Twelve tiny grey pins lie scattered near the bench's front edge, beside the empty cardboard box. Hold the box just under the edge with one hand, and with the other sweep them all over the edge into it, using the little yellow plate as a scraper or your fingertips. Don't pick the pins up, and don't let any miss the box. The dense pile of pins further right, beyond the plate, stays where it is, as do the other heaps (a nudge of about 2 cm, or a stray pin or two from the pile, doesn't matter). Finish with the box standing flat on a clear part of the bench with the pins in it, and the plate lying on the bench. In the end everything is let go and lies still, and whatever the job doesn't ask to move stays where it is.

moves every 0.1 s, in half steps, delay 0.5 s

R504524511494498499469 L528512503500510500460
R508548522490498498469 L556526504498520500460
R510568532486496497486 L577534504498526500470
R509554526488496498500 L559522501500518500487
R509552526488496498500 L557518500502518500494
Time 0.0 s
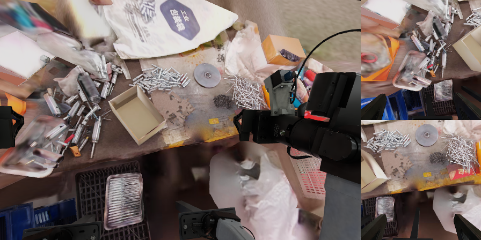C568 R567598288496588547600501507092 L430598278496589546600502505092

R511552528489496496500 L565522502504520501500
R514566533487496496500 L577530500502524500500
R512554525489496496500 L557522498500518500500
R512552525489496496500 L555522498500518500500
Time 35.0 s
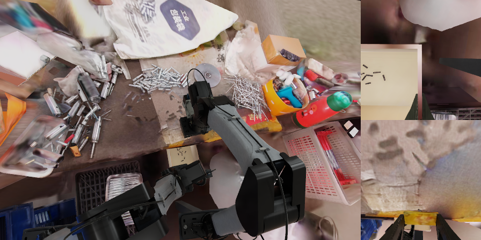C568 R543667298499600502597501526043 L548697254539592507520499402003

R507524461492496497490 L507524495
R507516461 L507524495
R508516455494496499490 L507524497
R507516452494496499490 L507522497
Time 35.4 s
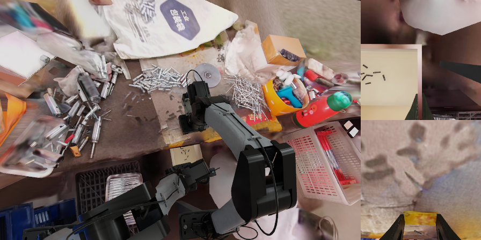C568 R543673302498600504597501525043 L551696255541591508520499402003

R507516452494496499490 L507522497
R507516452492498499490 L507522497
R507516452492496499490 L507522497
R506516454494496499490 L507522497
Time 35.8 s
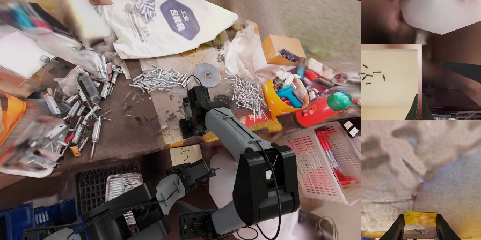C568 R544675298498600503597501525043 L551696255540591508520499402003

R507516452494496499490 L505518497
R507512452494496499490 L502512498
R506510454494498499490 L502504502
R506502458494496499490 L503500505
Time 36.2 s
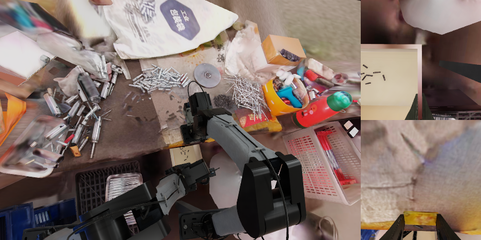C568 R545675293499600503597501525043 L551696255540591507520499402003

R504494466 L503500505
R503492474 L503500505
R501490482
R501490484
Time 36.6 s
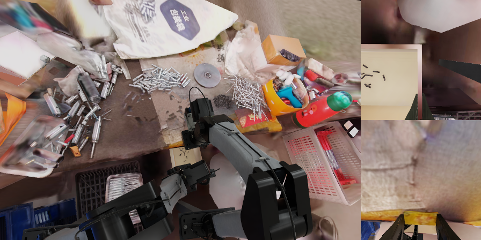C568 R546675287499600503597501525043 L551699254539592506520498402003

R501490484
R500486490
R499484494
R498486498
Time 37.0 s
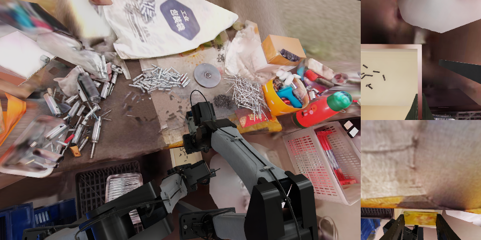C568 R547673284499600502597501525043 L551699255539592506520499402003

R497490504
R497492506
R497494506
R497494506
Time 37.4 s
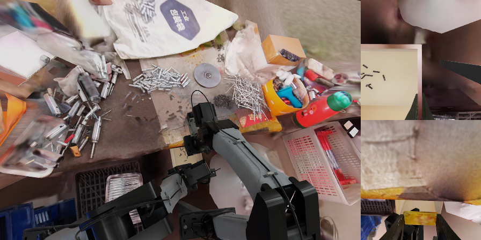C568 R547671282499600500597501525043 L552699255539592507520499402003

R497494506
R497494506
R497494506
R497494506
R497494508
R499496506
R499498504
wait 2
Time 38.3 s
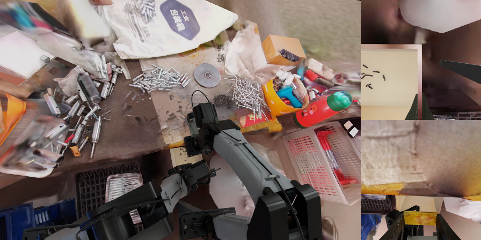C568 R548670281499600500597501525043 L551699255539592507520499402003

R500484512 L475500479
R502470525 L452500461
R501468531 L440500450
R523484541 L439488446
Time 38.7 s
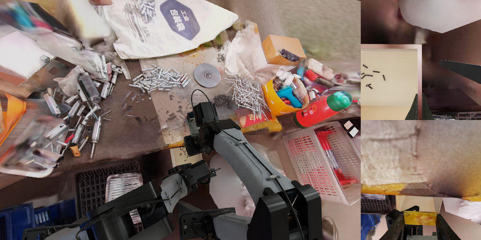C568 R547669282499600500597501526043 L551699255539592507520499402003

R547502545 L453470455501500492498
R564514552 L459460460504500491498
R545518533494498499490 L471464470503500492498
R543518534494496499490 L463474467503500494498
R550516540494496499490 L454480461
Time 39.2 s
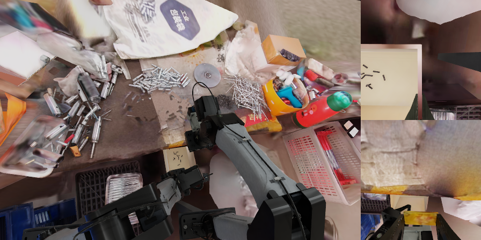C568 R547664286499600503596501527043 L543703249535594505520498402003

R562518552494496499490 L442480453
R546520535494496501490 L456482463
R545522535494496501490 L457482466
R548522539494496501490 L454480463
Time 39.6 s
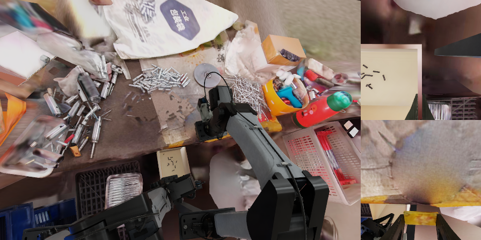C568 R556663294499600503597500524043 L537701243537593506519498402003

R560524552494496501490 L443480455
R543524534494496501490 L454486465
R523546516496496501490 L455466469
R511566506494496501490 L454444471
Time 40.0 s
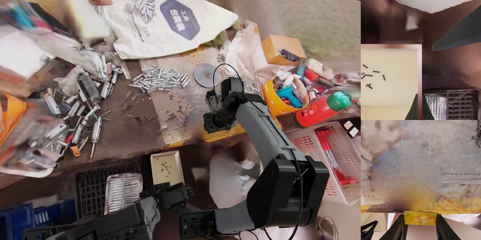C568 R564663302499600503597500525043 L530701237537593505519498402003

R506568501493498503490 L462440475
R503564486487500502490 L476432485
R502554480489500502490 L479428492
R500554478489500502490 L480416496
